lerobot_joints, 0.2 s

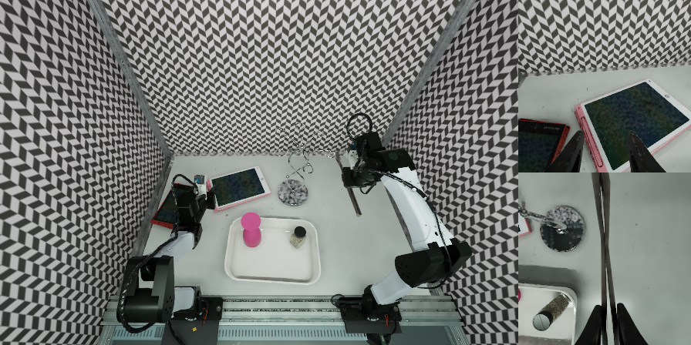R joints 10 94 106 -77 3 8, 360 -244 269, 40 3 -91, 4 -100 -2, 14. L joints 0 78 30 33 7 3, 404 281 174, 95 -13 -28, -14 -99 0, 39. Camera -108 69 910, 63 1 -78, 0 -100 -1
{"right_j1.pos": 10.4, "right_j2.pos": 94.2, "right_j3.pos": 105.6, "right_j4.pos": -77.2, "right_j5.pos": 2.6, "right_j6.pos": 7.7, "right_grip.pos": 16, "left_j1.pos": -0.4, "left_j2.pos": 77.7, "left_j3.pos": 29.9, "left_j4.pos": 32.6, "left_j5.pos": 6.7, "left_j6.pos": 3.3, "left_grip.pos": 43}

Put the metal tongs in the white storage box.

{"right_j1.pos": 14.2, "right_j2.pos": 88.1, "right_j3.pos": 102.1, "right_j4.pos": -79.5, "right_j5.pos": 0.5, "right_j6.pos": 2.1, "right_grip.pos": 0, "left_j1.pos": -0.4, "left_j2.pos": 77.7, "left_j3.pos": 29.9, "left_j4.pos": 32.6, "left_j5.pos": 6.7, "left_j6.pos": 3.3, "left_grip.pos": 44}
